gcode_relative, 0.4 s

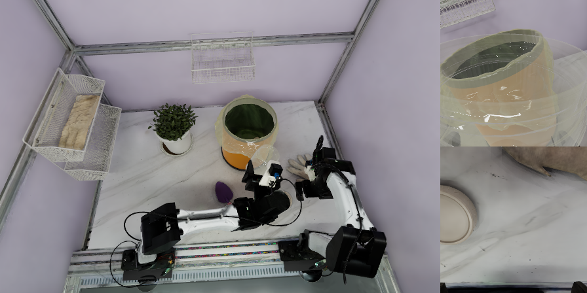R 180 -339 108, -2 0 -100, 0 -100 0, 95. L 255 -135 251, 99 -9 -12, -12 -95 -27, 77. Camera -90 11 983, 51 -1 -86, -5 -100 -2

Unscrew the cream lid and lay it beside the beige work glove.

T1 G91 G1 X-1.0 Y-0.5 Z-0.3 A-0.3 B0.3 C0.2 S95.4
T2 G91 G1 X2.1 Y1.2 Z-48.1 A-4.4 B-0.6 C0.4 S35.6
